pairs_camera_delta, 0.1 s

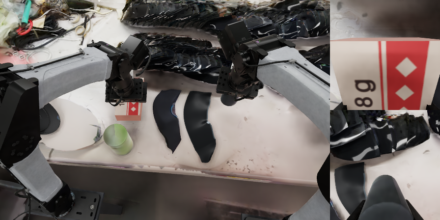R 200 -57 666, 12 18 98, 97 21 -16, 52. L -115 -36 737, 1 31 95, 100 1 -1, 76. Camera 699, -3 -43 -90

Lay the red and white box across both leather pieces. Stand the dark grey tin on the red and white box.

R: position x=+1 y=-3 z=-15 rotation rx=+1.1 ry=+0.1 rz=-0.1 grip=-6 | L: position x=+0 y=-12 z=-26 rotation rx=+0.7 ry=+0.8 rz=-0.4 grip=-7
